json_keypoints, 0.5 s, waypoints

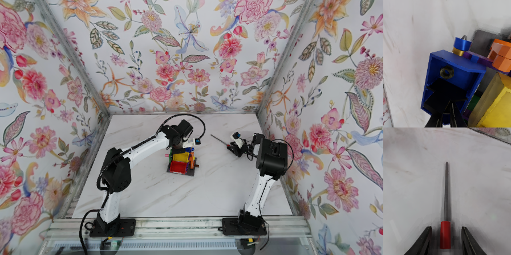R 451 -318 17, 56 64 -52, 75 -66 1, 39. L 376 1 130, 39 -6 -92, -92 -10 -38, 11. Camera -120 -61 901, 64 0 -77, -1 -100 0
{"right": {"points": [383.5, -394.6, 80.1, 428.7, -298.4, 17.1, 473.1, -337.2, 17.4]}, "left": {"points": [329.1, 8.3, 240.0, 361.7, -1.0, 123.8, 389.8, 2.1, 135.5]}}

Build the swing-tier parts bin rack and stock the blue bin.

{"right": {"points": [381.9, -394.0, 77.5, 426.9, -297.5, 14.8, 471.5, -336.4, 14.8]}, "left": {"points": [330.5, 10.8, 247.4, 368.4, 0.8, 133.5, 386.8, 2.8, 141.2]}}
